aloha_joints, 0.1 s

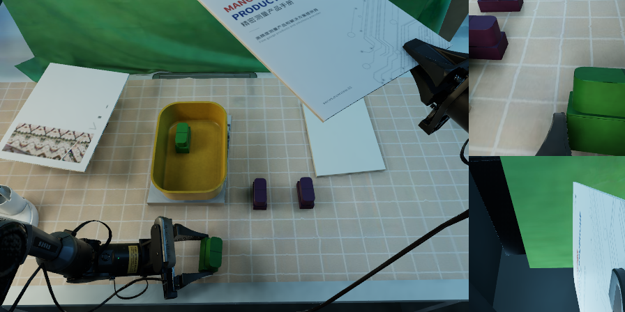R joints -13 60 -59 88 45 6, 328 -214 432, 85 53 2, -1 5 -100, 4. L joints -16 100 -14 69 -60 0, 182 72 46, 18 -88 -44, -98 -16 -9, 65. Camera -4 5 732, 52 1 -86, 1 -100 -1
[-0.282, 1.754, -0.241, 1.202, -1.054, -0.002, 0.65, -0.229, 1.053, -1.035, 1.538, 0.791, 0.110, 0.04]

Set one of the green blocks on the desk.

[-0.254, 1.859, -0.233, 1.192, -1.124, 0.101, 0.50, -0.229, 1.053, -1.035, 1.538, 0.791, 0.110, 0.00]
